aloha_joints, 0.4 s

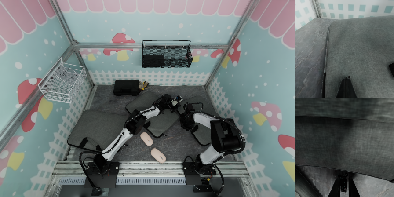R joints 9 93 47 -33 -2 76, 290 -256 15, 18 5 -98, -91 -38 -18, 10. L joints -44 162 132 6 25 13, 472 -246 42, 30 -88 -37, -95 -31 -5, 0. Camera -141 42 896, 63 -2 -78, 0 -100 2
[-0.771, 2.831, 2.310, 0.112, 0.442, 0.231, 0.00, 0.156, 1.629, 0.826, -0.580, -0.032, 1.326, 0.10]

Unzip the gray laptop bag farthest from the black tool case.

[-0.773, 2.848, 2.295, 0.064, 0.435, 0.226, 0.00, 0.162, 1.679, 0.852, -0.441, -0.084, 1.335, 0.04]
